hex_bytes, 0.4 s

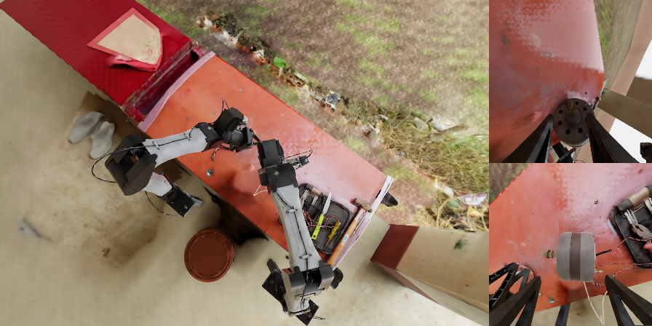R 116 746 162, 19 94 29, 38 20 -90, 92. L 42 794 280, 72 69 3, 69 -72 10, 48. Camera 894, 0 97 24, 100 0 0

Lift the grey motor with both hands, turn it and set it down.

7EB7EF8168008008000007938298787978077657C1
